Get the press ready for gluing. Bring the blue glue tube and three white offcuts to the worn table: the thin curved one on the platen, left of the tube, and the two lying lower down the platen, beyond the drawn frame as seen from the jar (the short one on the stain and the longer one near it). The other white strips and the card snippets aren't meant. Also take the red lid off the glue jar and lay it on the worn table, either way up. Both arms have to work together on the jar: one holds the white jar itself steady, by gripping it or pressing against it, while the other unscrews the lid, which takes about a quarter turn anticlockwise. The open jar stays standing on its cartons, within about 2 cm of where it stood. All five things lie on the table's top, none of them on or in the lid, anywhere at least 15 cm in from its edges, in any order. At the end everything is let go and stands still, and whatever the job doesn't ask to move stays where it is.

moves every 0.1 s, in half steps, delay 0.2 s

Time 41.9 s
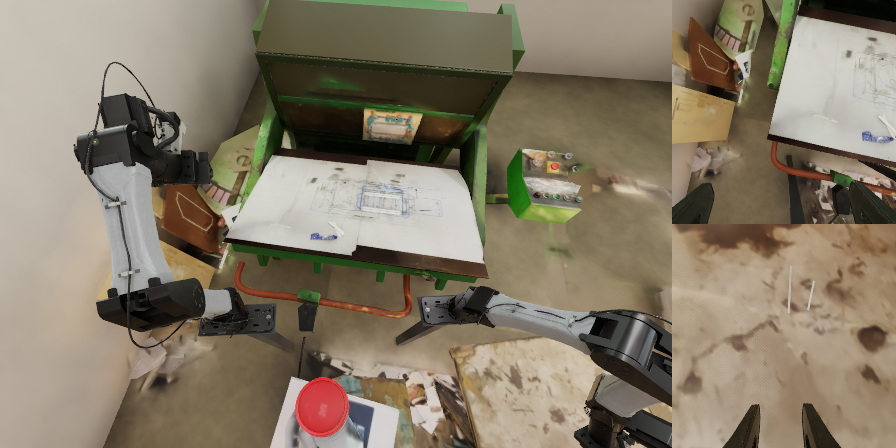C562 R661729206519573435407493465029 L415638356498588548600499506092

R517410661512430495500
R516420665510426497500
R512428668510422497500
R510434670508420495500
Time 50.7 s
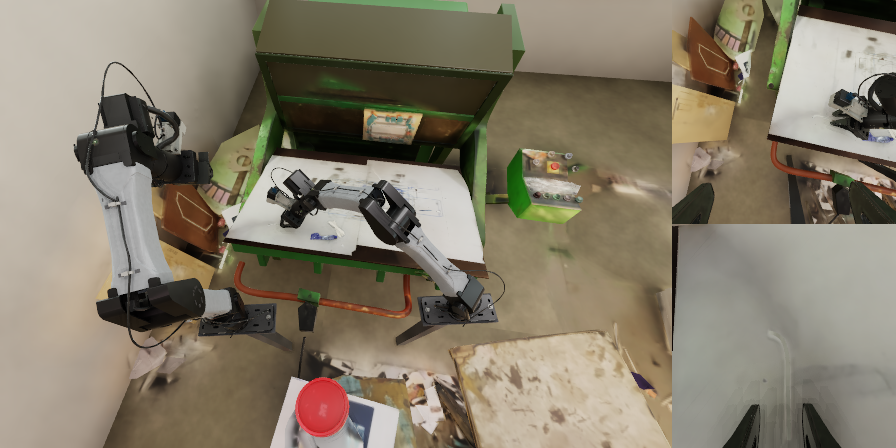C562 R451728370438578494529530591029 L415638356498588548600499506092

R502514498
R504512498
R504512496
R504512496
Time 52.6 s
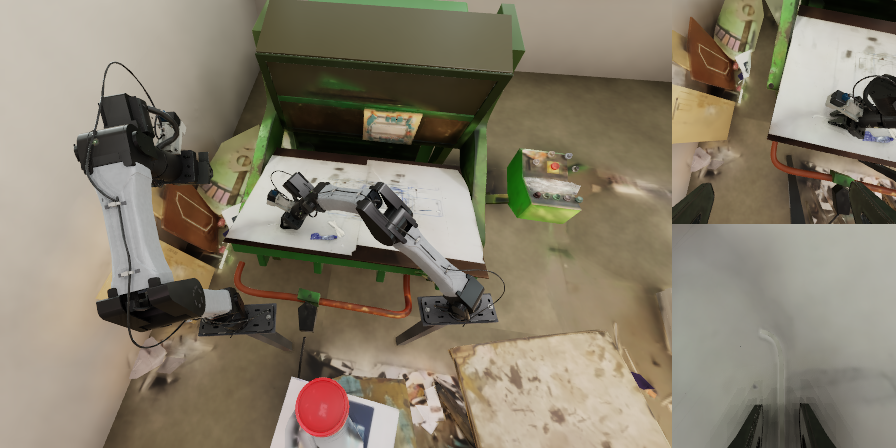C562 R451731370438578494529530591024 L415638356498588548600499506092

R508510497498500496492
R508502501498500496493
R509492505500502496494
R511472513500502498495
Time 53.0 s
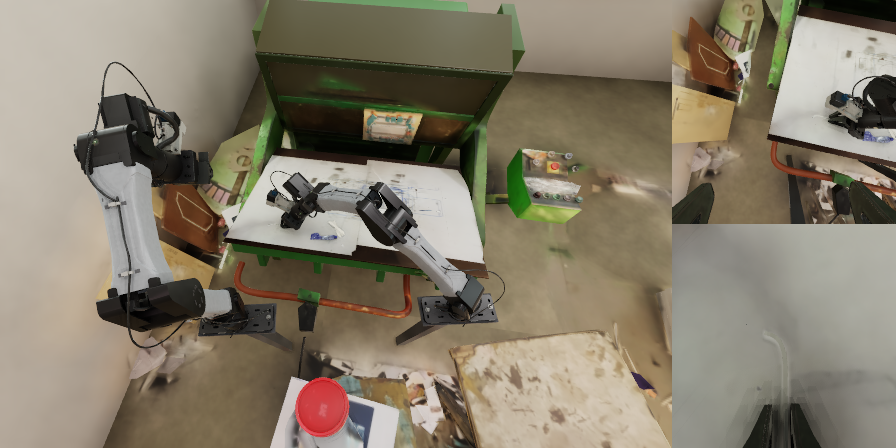C562 R450731370437578494529530591012 L415638356498588548600499506092

R514454521500502498495
R523430530
R528408542
R528392546507500505500
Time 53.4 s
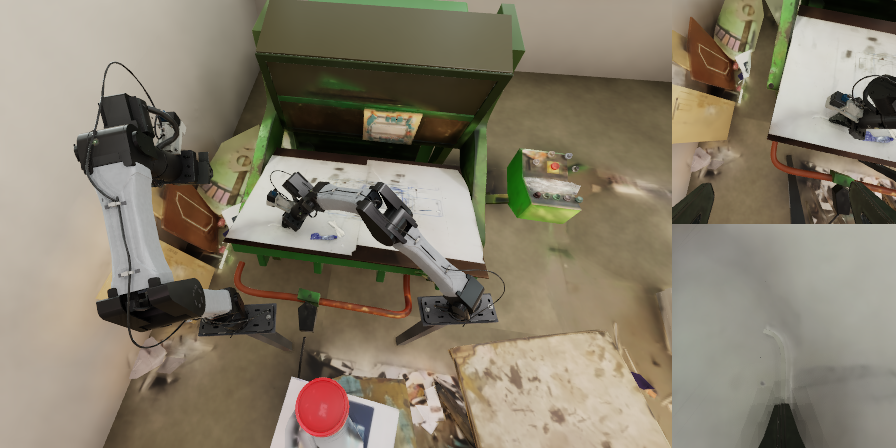C562 R452731369440579492529532590001 L415638356498588548600499506092

R525378554511500511500
R513370557514500517500
R503364554516500519500
R491362549518500522500
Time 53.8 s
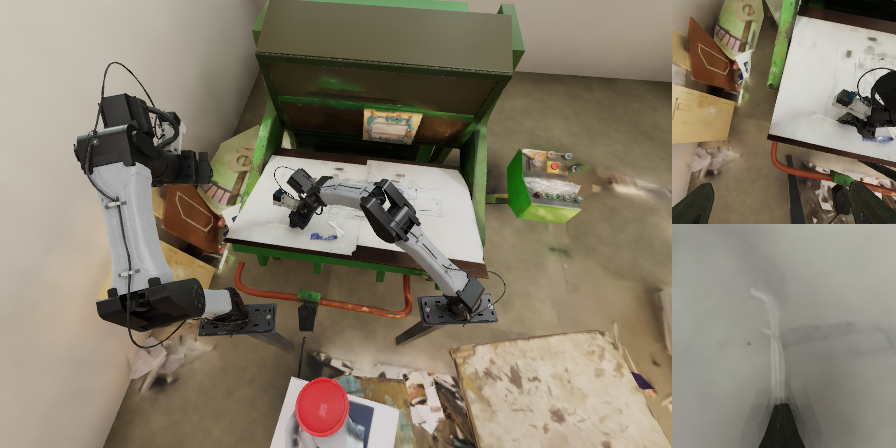C562 R459731369447584487533534588001 L415638356498588548600499506092

R482362546518500524500
R478364544518500524500
R480368544518500524500
R480370542518500524500
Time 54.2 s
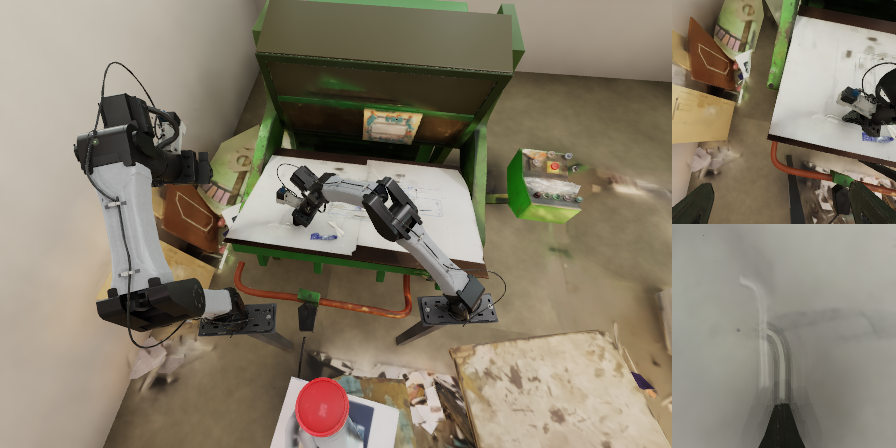C562 R461730370448584487533534588001 L415638356498588548600499506092

R480370542516500525500
R480378538516500523500
R481400528512500519500
R481428516509498513500
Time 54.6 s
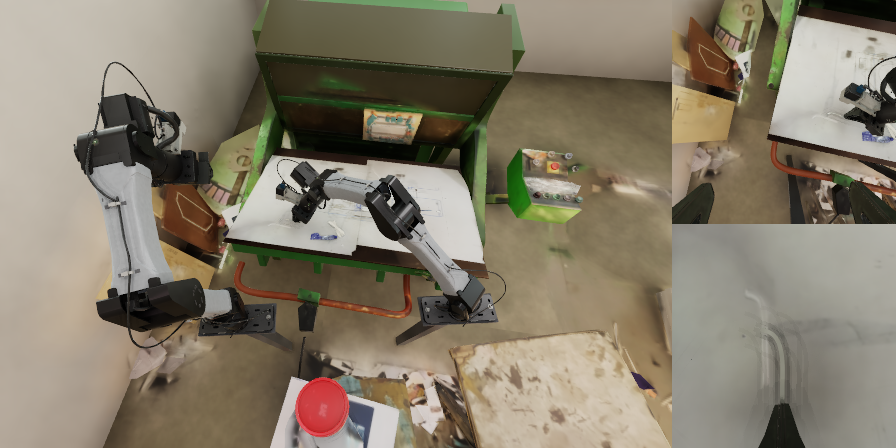C562 R461725373445583490532532589001 L415638356498588548600499506092

R484456505505498510500
R492480501
R496494498
hold
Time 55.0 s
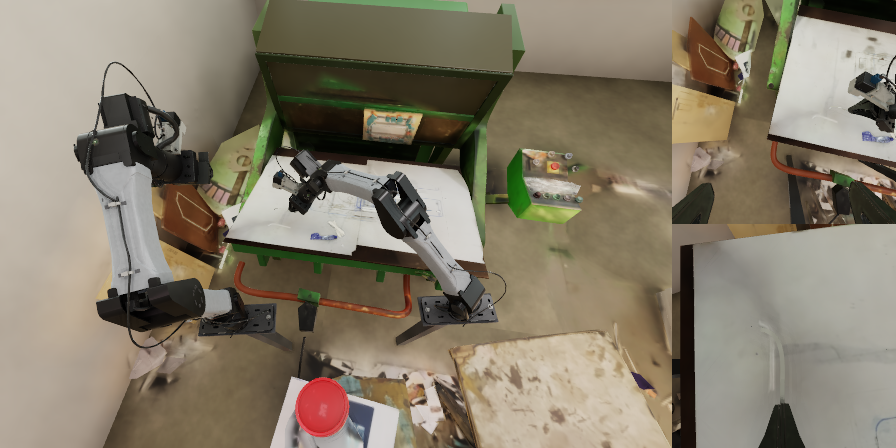C562 R459715376440580493530530590001 L415638356498588548600499506092

hold
R516496498
R532494497500504500500
R567492490500506498500
R597494489498510496500
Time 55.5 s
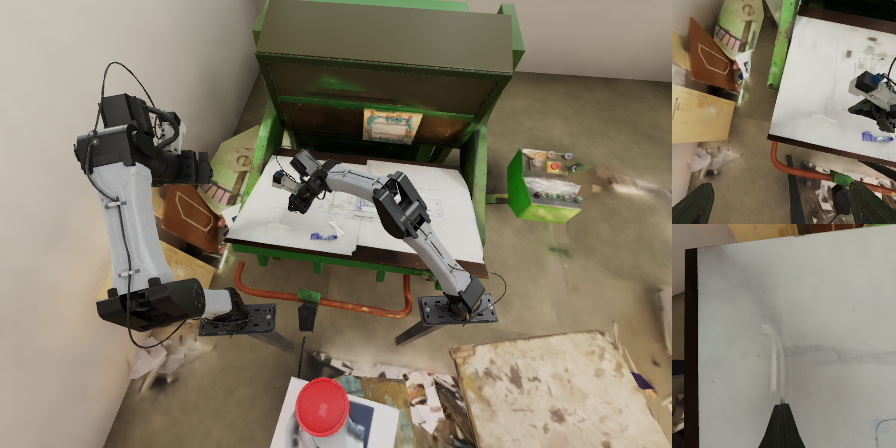C562 R459714376439579493529530591001 L415638356498588548600499506092

R635496485497516494500
R655498481499520494500
R672500476501526490500
R678502475503530488500
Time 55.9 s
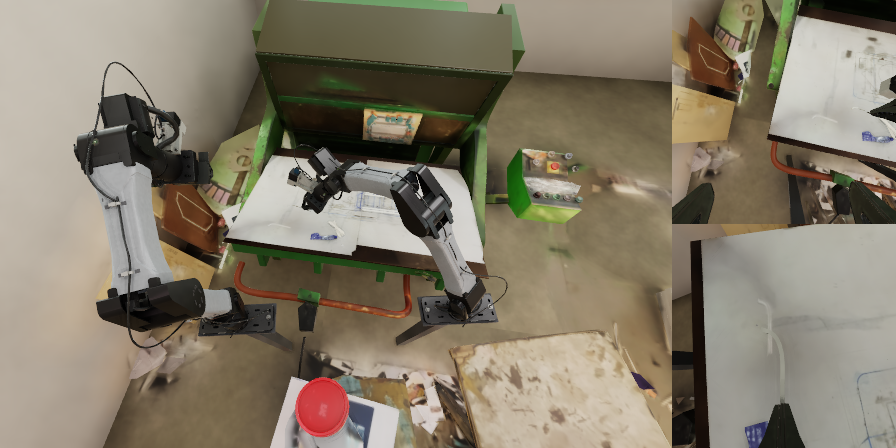C562 R474709374437578499534529589001 L415638356498588548600499506092

R682506475504538484500
R687512476506544481500
R687518478506550477500
R689522478504556478500
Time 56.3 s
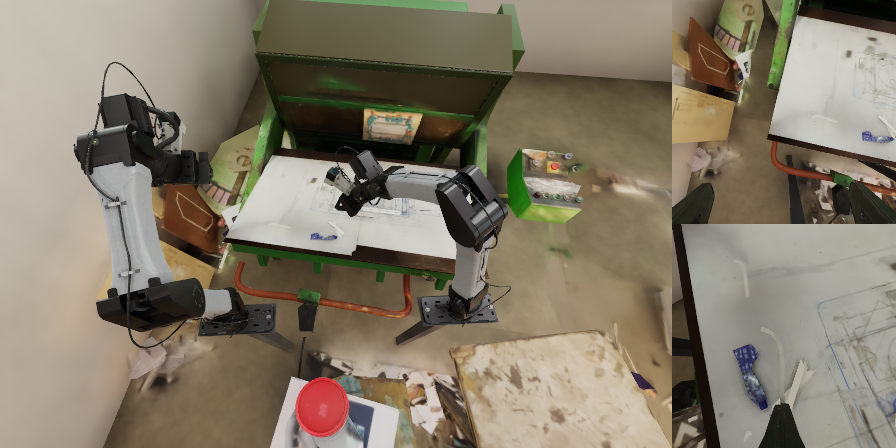C562 R502703371440579512549525584001 L415638356498588548600499506092

R689526480504562476500
R693528478502566476500
R693532476500572476500
R694536474498576474500
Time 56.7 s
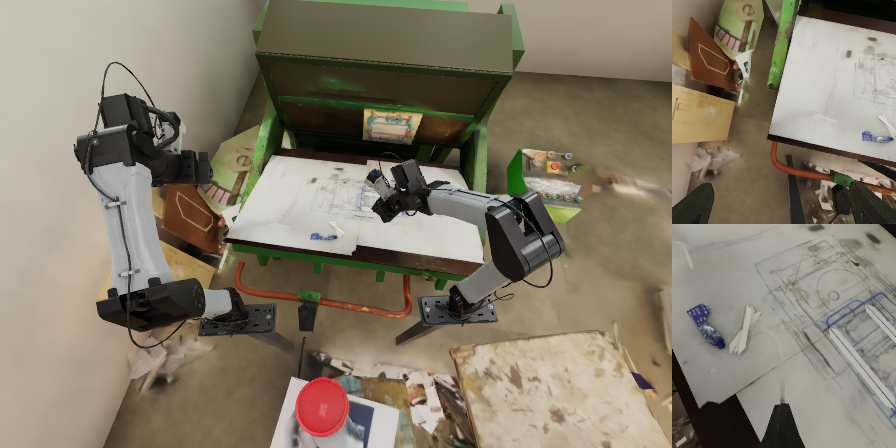C562 R531700368451581532571516568001 L415638356498588548600499506092

R694544468494580476500
R696548465492584479500
R695550457488586481500
R692550452485586485500
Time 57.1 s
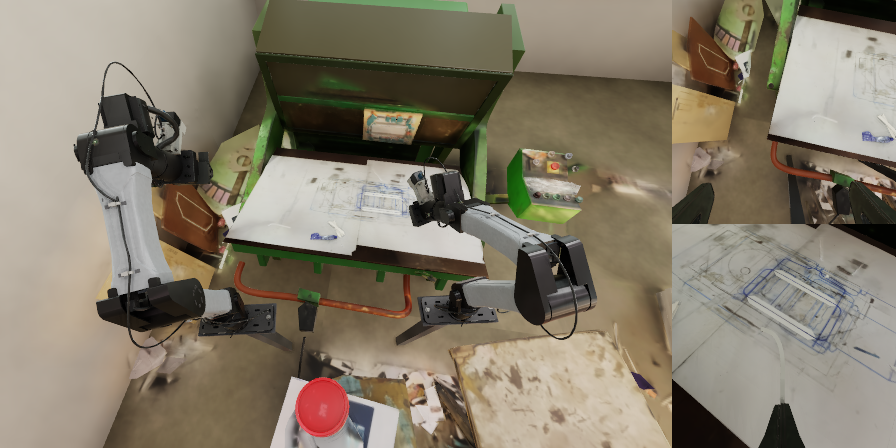C562 R561699366474582551593507536001 L415638356498588548600499506092

R688550444485586491500
R683550436485584495500
R674548423486582497500
R665544418486580499500
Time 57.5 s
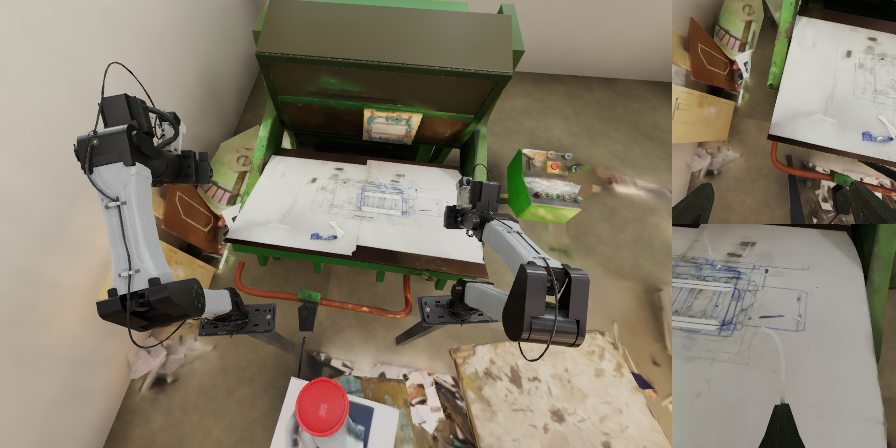C562 R593701362504583556599503490001 L415638356498588548600499506092

R656542405488578501500
R646542392486578505500
R624546368485578507500
R607544355487578509500
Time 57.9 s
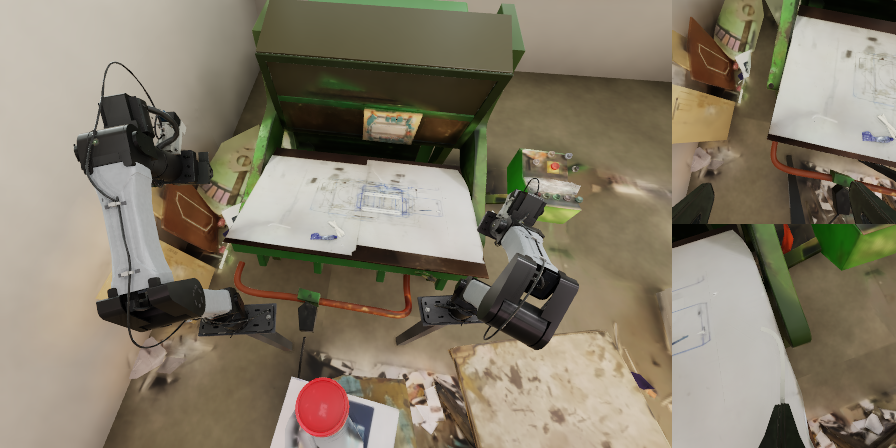C562 R622702352529582549585502447001 L415638356498588548600499506092

R587542341489578509500
R570544331491578509500
R551546322491578511500
R542542323493578511500
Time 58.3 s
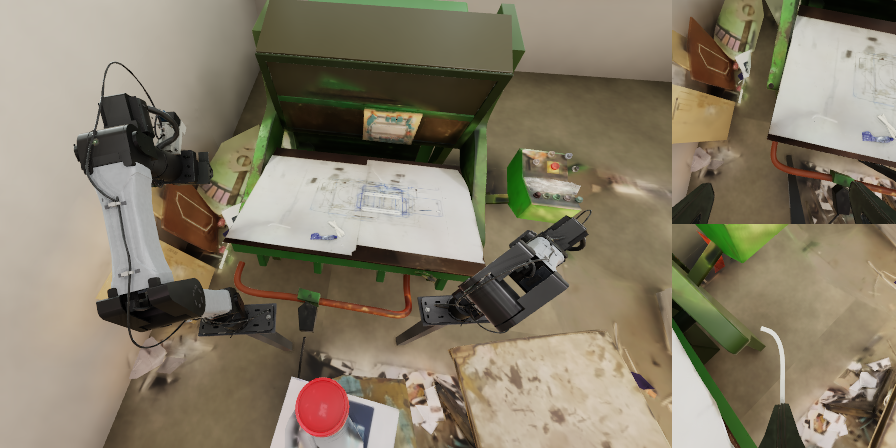C562 R643703330546583531554502416001 L415638356498588548600499506092

R534542324495576511500
R525546323495576513500
R519550323497574514500
R522542327497572512500
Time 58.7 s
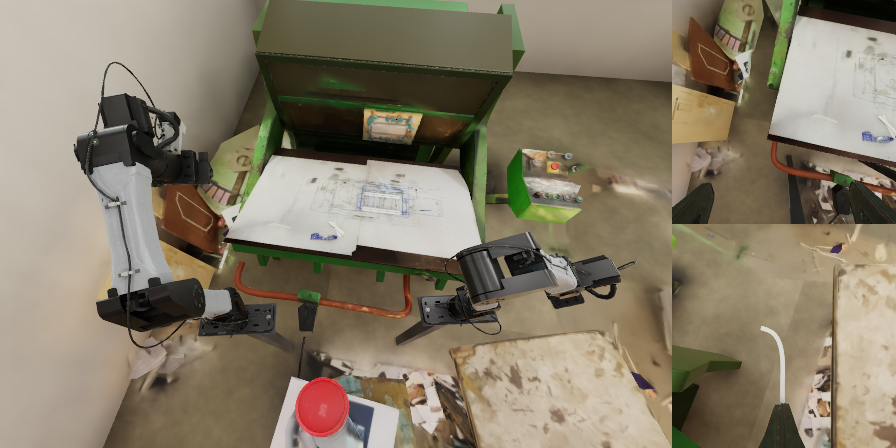C562 R655705301556583508512502401001 L415638356498588548600499506092

R528534327497574508500
R530532326497576506500
R524540325497578506500
R522546325499580506500
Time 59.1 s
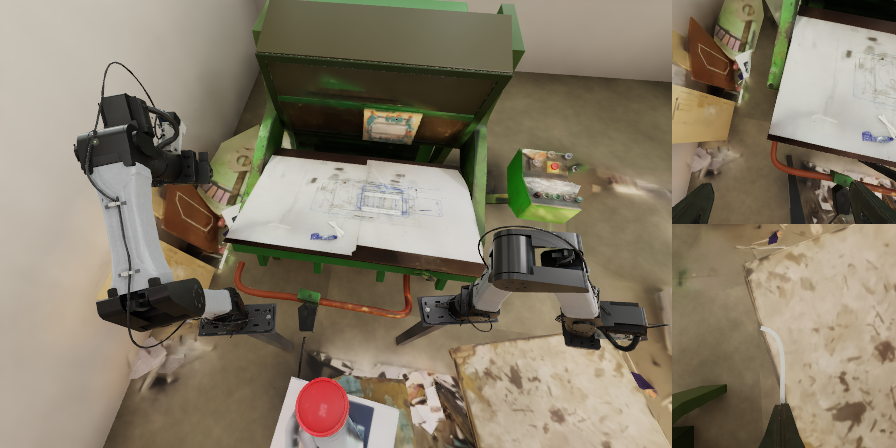C562 R661708272553583486472502404001 L415638356498588548600499506092

R517552324497580506500
R515556324496580504500
R514562326496580504500
R512568328496578504500
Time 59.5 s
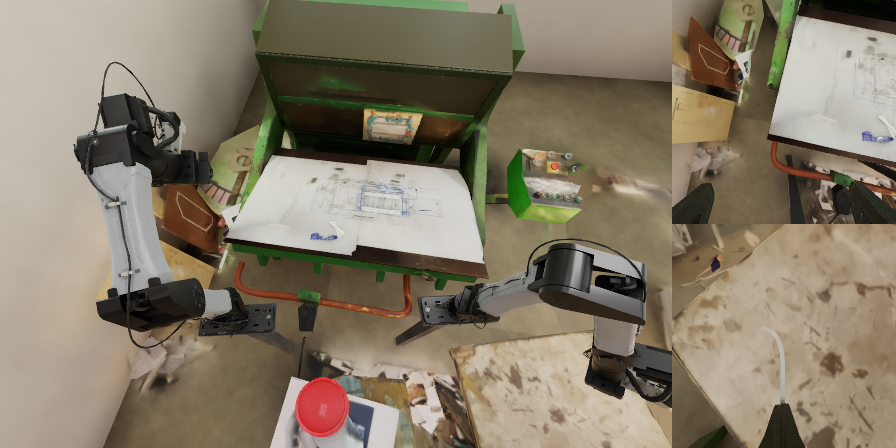C562 R669711243545582465438501422001 L415638356498588548600499506092

R510576328494576505500
R504582333494572505500
R501594337495568507500
R499602341497562506500
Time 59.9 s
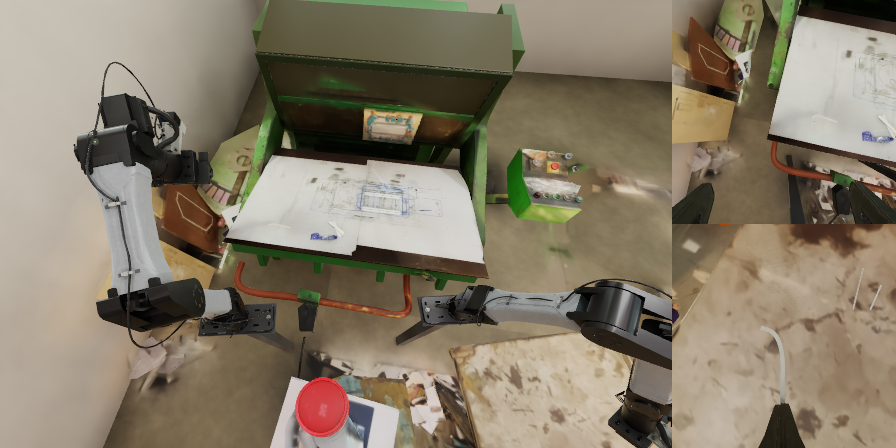C562 R677717214532580449414502449001 L415638356498588548600499506092

R498614350497554508500
R495622358499548508500
R489630385499538508500
R485636407499528508500
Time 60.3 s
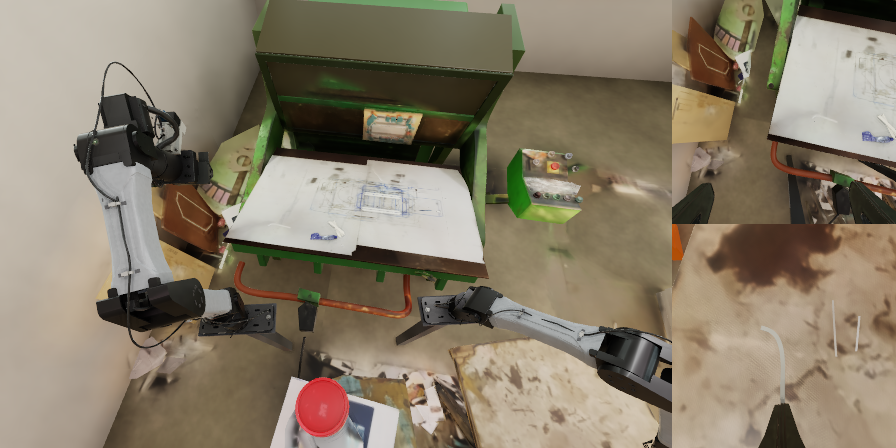C562 R683727186518578440403502474001 L415638356498588548600499506092

R479630444501520510500
R475624470503516512500
R471608491505512514500
R470596501503510512500
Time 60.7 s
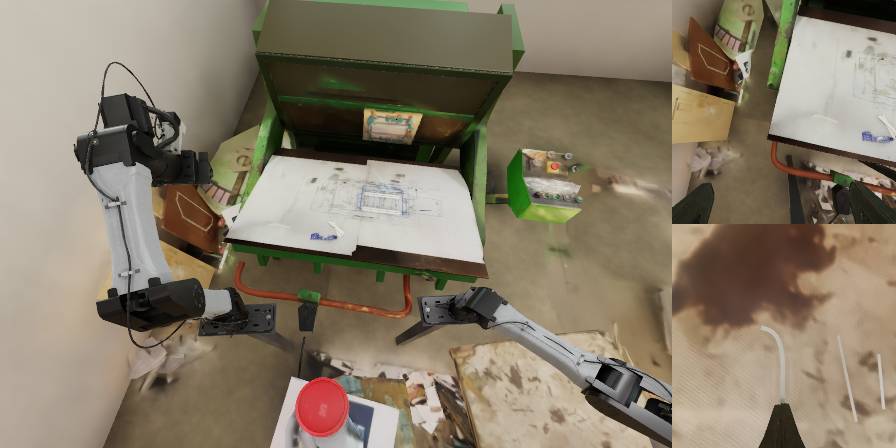C562 R686740170512577437401503485002 L415638356498588548600499506092

R466580505503510512500
R464572505503510512500
R466564505503510512500
R465564507503510512500
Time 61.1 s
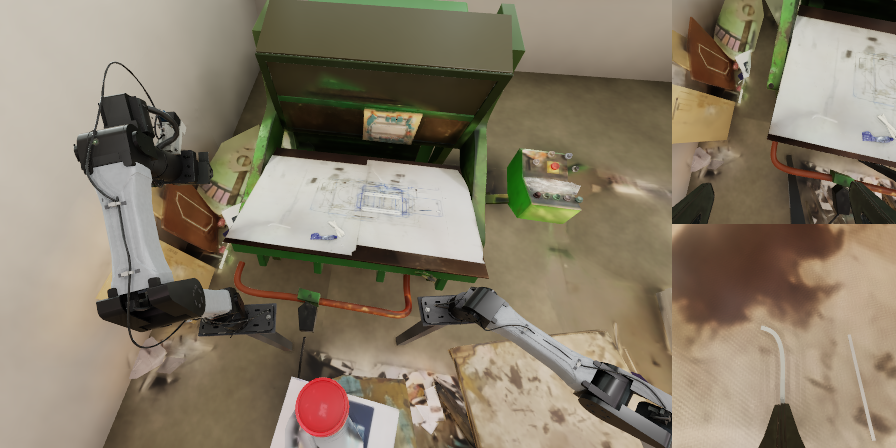C562 R686746168511577438401503486002 L415638356498588548600499506092

R463566510503510512500
R461568510505510512500
R465562511505508512500
R476542506503506508500
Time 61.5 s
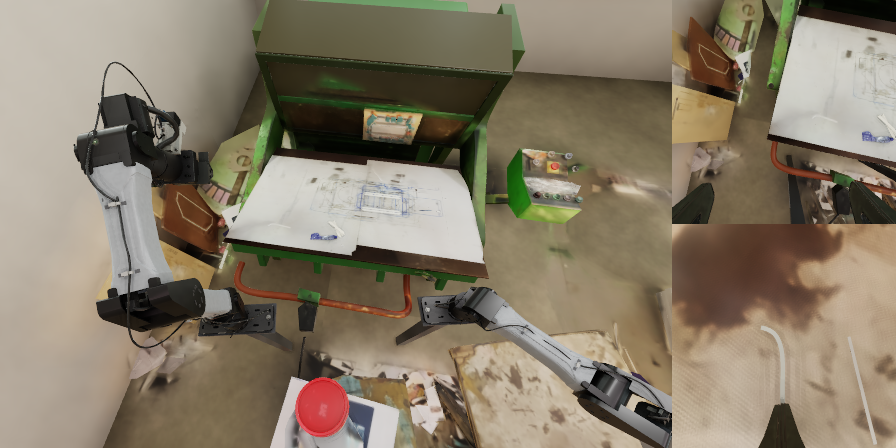C562 R685747168510577437401502487002 L415638356498588548600499506092

R488516503
R496502500
R498504502
R500504504
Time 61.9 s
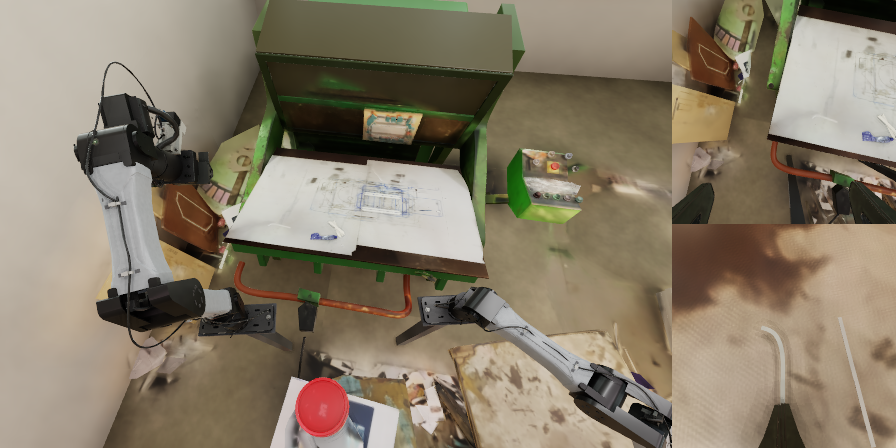C562 R682753169505578438400498490002 L415638356498588548600499506092

R500504504
R500504502
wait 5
R500502502502498500540
R500502502502498500540
R500502502502498500522
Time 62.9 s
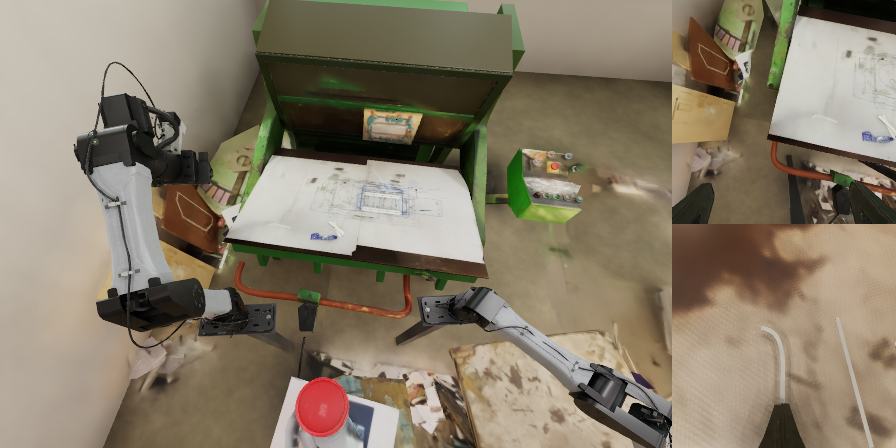C562 R682753169504578438400498491011 L415638356498588548600499506092

hold
hold
hold
hold
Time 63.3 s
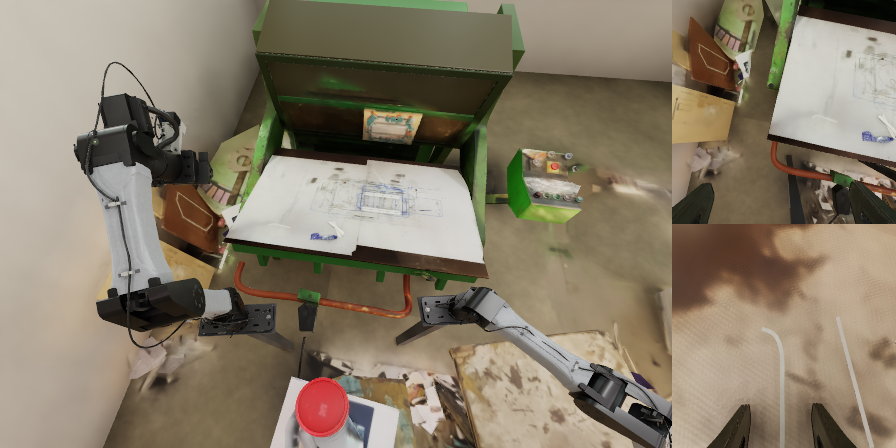C562 R682753169504578438400498490041 L415638356498588548600499506092

R500484504
R501466508
R494438527
R492408543500496500500
R493376573498488496500
R500348588491482491500
R509336616491472489500
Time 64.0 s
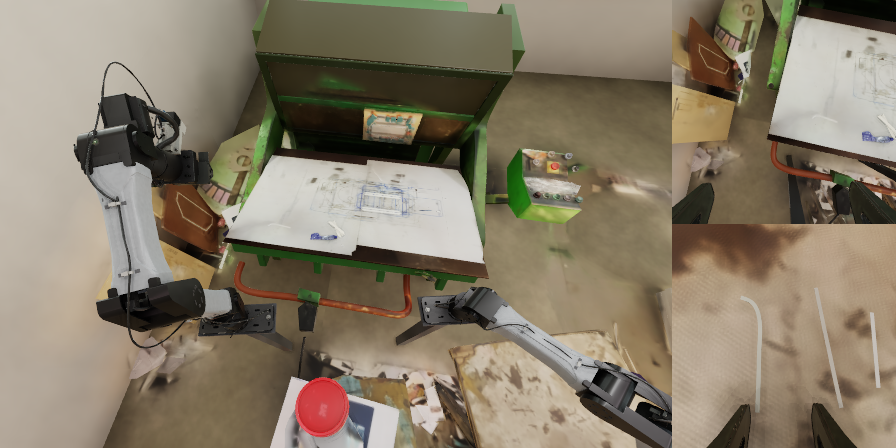C562 R676752176501582443401494490041 L415638356498588548600499506092

R512342631491464491500
R504368646495454492500
R494388651497448494500
R489404656500442496500
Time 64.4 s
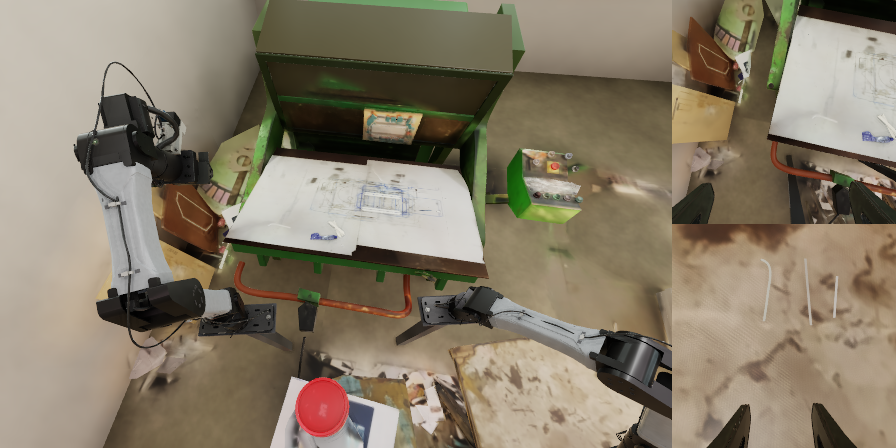C562 R672734196511582444403496476041 L415638356498588548600499506092

R491410658500436496500
R493416661500430496500
R492424666500428496500
R490432668499424494500
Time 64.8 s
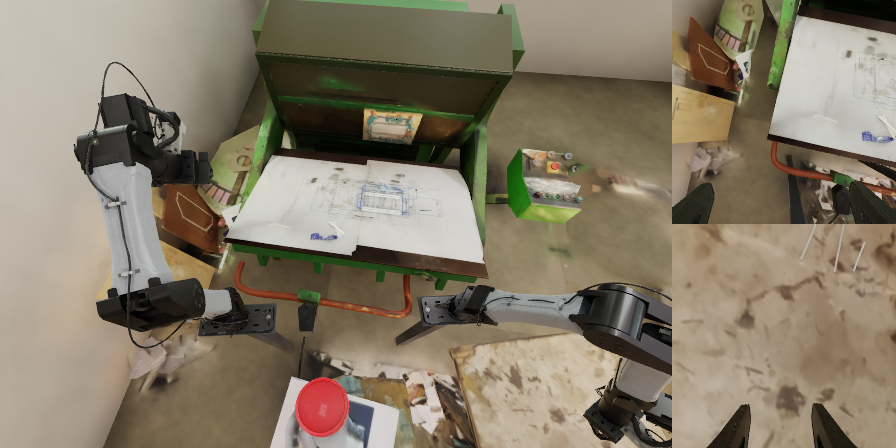C562 R666723223525585453414497449041 L415638356498588548600499506092

R484442672502422496500
R480452673502420496500
R480456675500418496500
R479462677499418494500
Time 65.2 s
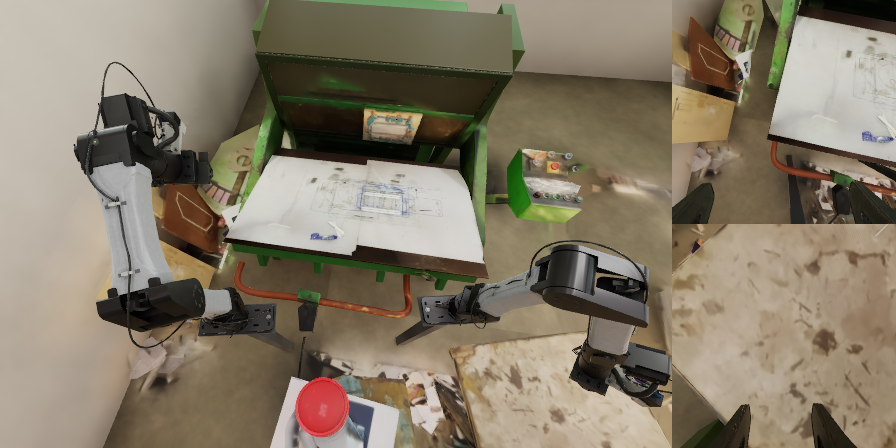C562 R661716251539587469440499420041 L415638356498588548600499506092

R474466675499420494500
R470472676499422492500
R466474674499424492500
R460476671501424492500
